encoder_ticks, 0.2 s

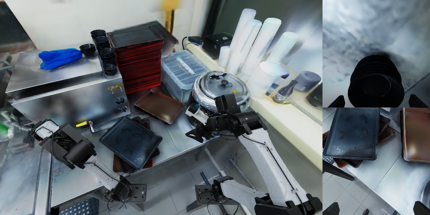R joints 16 63 75 -69 -30 -37, 219 -80 293, 32 62 -72, 89 -46 -1, 86. L joints 60 113 86 -63 0 0, 183 548 72, -1 -1 -100, 87 -50 0, 77. Camera -122 64 829, 65 -1 -76, 1 -100 2
2229,2770,2906,1267,1704,1625,86,2732,3334,3024,1327,2047,2046,77

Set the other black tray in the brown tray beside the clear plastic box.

2229,2770,2906,1267,1704,1625,87,2730,3343,3037,1323,2047,2045,88
